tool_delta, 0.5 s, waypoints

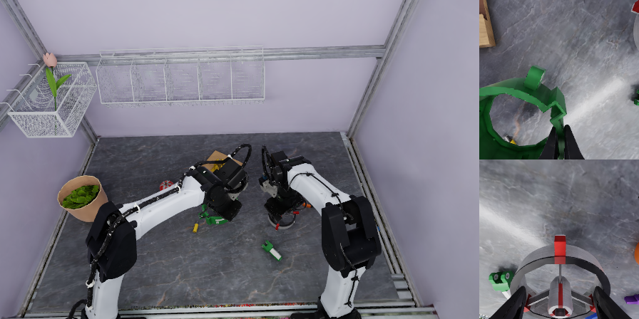R 138 817 429, 0 100 -1, 81 1 59, 68. L -37 795 424, 19 96 19, 79 -3 -62, 8. Camera 888, 0 78 63, 100 1 0

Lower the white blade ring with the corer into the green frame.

R498500497499502500508 L491521532504497498492
